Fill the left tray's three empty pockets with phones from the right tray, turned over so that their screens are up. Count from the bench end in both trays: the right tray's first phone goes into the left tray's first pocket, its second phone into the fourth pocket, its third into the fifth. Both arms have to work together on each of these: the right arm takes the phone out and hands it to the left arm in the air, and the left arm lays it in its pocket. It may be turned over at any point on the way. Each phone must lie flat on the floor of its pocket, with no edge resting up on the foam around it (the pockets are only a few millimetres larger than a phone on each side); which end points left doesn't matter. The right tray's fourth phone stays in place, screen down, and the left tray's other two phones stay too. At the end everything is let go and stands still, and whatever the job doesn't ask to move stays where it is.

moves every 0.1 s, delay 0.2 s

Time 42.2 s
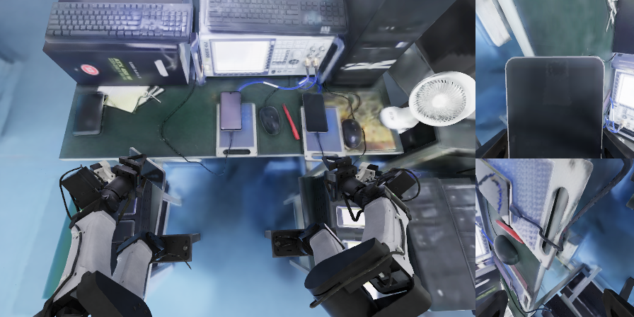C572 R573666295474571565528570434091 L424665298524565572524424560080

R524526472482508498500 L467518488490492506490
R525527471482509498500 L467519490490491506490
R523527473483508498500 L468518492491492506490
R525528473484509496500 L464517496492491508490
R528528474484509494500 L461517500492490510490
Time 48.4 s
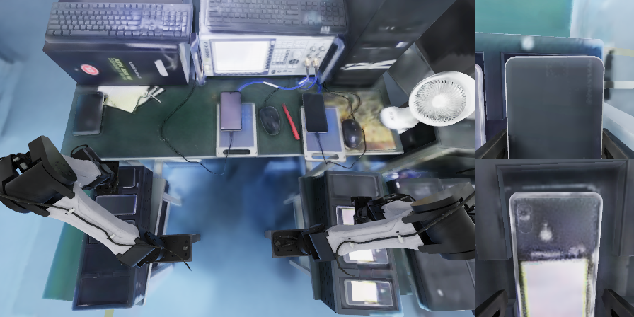C572 R618711259525597499496500400091 L372715298466593515497483599080

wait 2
R501502500 L500503501501501501490
R502504499501501501500 L500506501
R502504499 L500505501
R501506500 L498504501
R501507502 L497503501502501502490
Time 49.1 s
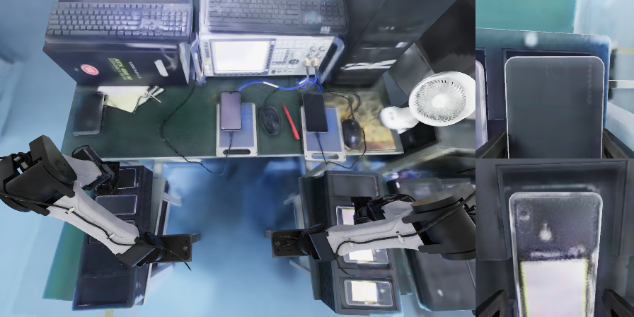C572 R618711259525597499496500400091 L373717297467593513496485599080

R501508502 L497504500502501502490
R501507502 L498504499502502502490
R502505503 L498502500502502502490
R502503503 L498500501502502502490
R501503502 L499500500502502502490
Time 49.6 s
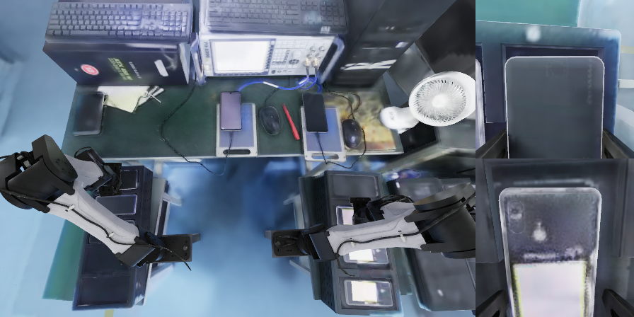C572 R618713258524597498495499400091 L373719297467593513496485599080

R500503502
R500503502
R500502502 L501501498
R501501502 L501501497
R501500502 L501501498
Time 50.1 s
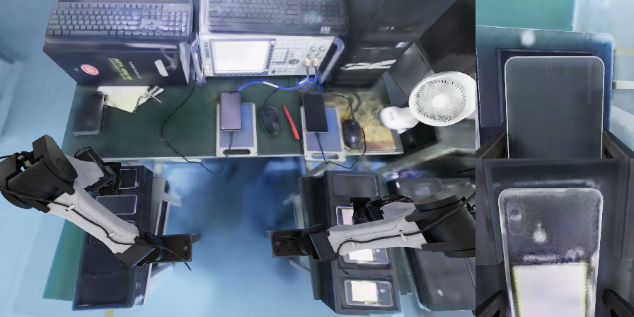C572 R618713258524597498495499400091 L372719297466593515498483598080

R501500502
R502500502
R502500501
hold
R502499501
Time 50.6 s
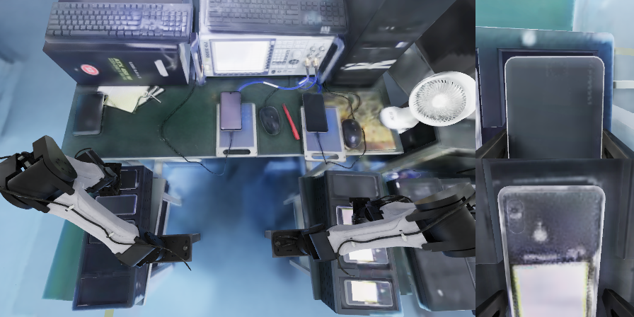C572 R618714258524597499495500400091 L372719297465592516499482598080

R502499501
hold
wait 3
R500500500500500500477 L501500499500500499514
R500500500500500500477 L501499499500500499512
R500500500500500500487 L501499499499500499510
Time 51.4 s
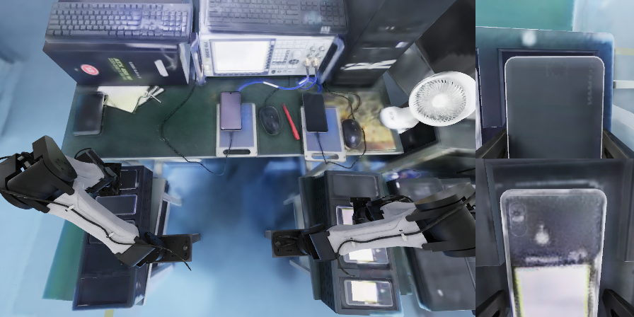C572 R618714259524597499495500400086 L372719297465592516499482598081

R499500500500500500488 L502501495
R499500500500500500488 L501501494497499499500
R499500500500500500488 L502501494497499499500
L502501494497499499500
L502501494497499499500
L502501495497499499500
L502501494497499499500
L502501494497499499500
L502501494497499499500
L502501494497499499500
L501501494497499499500
L502501494497499499500
R500485499 L502493494497499499500
R500470499 L502486494497499499500
R493459505502498501490 L501486494497499499500
R486454511505496502490 L500485495
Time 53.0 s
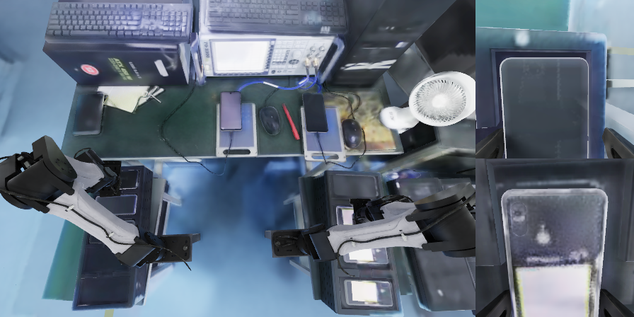C572 R618713259524597499495500400080 L372718298466592518499480598091

R480464510505496505490 L498486499
R471468511507494508490 L498487499
R467468512509492510490 L498487498
R470468512510492509490 L497487498
R471466515511490509490 L496485493
